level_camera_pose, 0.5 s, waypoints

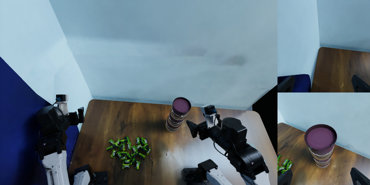R 271 641 299, -35 48 80, 92 1 40, 94. L -321 652 353, -4 53 85, 100 0 4, 93. Camera 959, 0 82 57, 100 0 0
R568660325465548580592501540094 L420663338496553585600500504093

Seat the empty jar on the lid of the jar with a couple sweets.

R567660325464550579591500541095 L420663338497552585600499504095
